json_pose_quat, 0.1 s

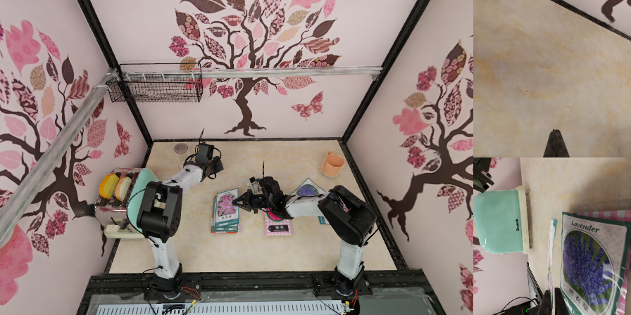R 297 78 81, 19 89 -42, -1 -42 -91, 5. L 484 165 99, 64 -22 -74, 13 -91 39, 0. Camera -129 73 881, 65 -1 -76, -2 -100 -1
{"right": {"position": [0.297, 0.078, 0.081], "rotation": [0.535, -0.840, 0.054, -0.076], "gripper": 0.005}, "left": {"position": [0.484, 0.165, 0.099], "rotation": [0.164, 0.923, 0.128, 0.323], "gripper": 0.000}}

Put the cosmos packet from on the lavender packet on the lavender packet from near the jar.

{"right": {"position": [0.299, 0.078, 0.078], "rotation": [0.534, -0.839, 0.059, -0.086], "gripper": 0.000}, "left": {"position": [0.484, 0.165, 0.096], "rotation": [0.163, 0.925, 0.127, 0.319]}}
